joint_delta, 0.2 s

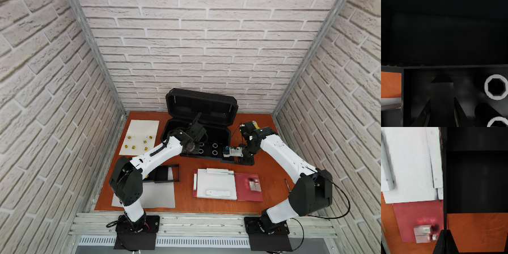R joints 18 89 75 -73 -9 -66, 263 -193 147, 1 17 -98, 99 -11 -1, 3. L joints -42 99 85 -51 -16 -32, 335 62 165, 47 -7 -88, -12 -99 1, 23. Camera -118 60 895, 63 0 -78, 1 -100 1

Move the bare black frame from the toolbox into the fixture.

R478429458492495463497 L436471495474439437477
